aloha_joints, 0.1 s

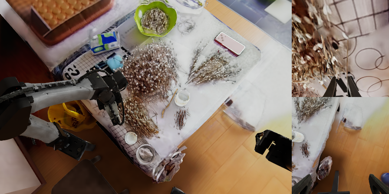R joints -14 78 99 -83 -5 -11, 280 -361 311, 47 -2 -88, -3 -100 1, 93. L joints -27 93 52 -46 0 107, 243 187 30, 5 -2 -100, -71 70 -5, 19. Camera 95 -54 786, 31 15 -94, 43 -90 0
[-0.472, 1.624, 0.908, -0.797, -0.002, 1.873, 0.21, -0.241, 1.354, 1.719, -1.450, -0.092, -0.187, 1.00]

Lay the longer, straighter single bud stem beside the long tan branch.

[-0.472, 1.648, 0.901, -0.800, -0.005, 1.838, 0.21, -0.241, 1.354, 1.719, -1.450, -0.092, -0.187, 1.00]
